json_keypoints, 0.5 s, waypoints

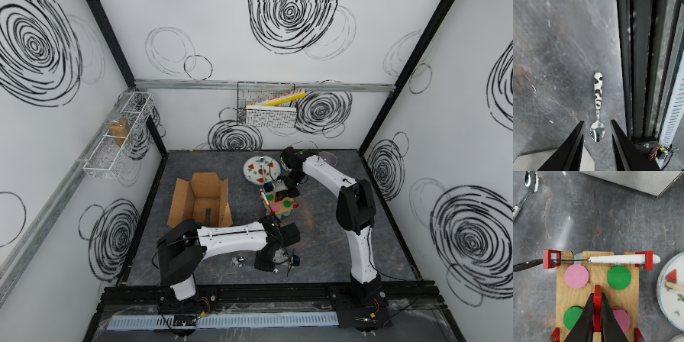R 358 -39 106, -15 41 -90, 94 34 0, 9. L 103 30 76, 0 0 -100, -98 21 0, 36. Camera -138 82 884, 64 -3 -77, -2 -100 2
{"right": {"points": [376.0, -87.6, 214.3, 344.7, -43.6, 106.2, 371.5, -33.9, 106.1]}, "left": {"points": [103.3, 29.7, 195.7, 75.5, 35.4, 75.8, 130.3, 23.8, 75.6]}}

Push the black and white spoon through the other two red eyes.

{"right": {"points": [375.0, -87.7, 214.4, 348.7, -42.0, 106.2, 367.6, -35.5, 106.2]}, "left": {"points": [103.4, 33.7, 155.7, 75.2, 40.6, 35.9, 130.7, 28.6, 35.6]}}
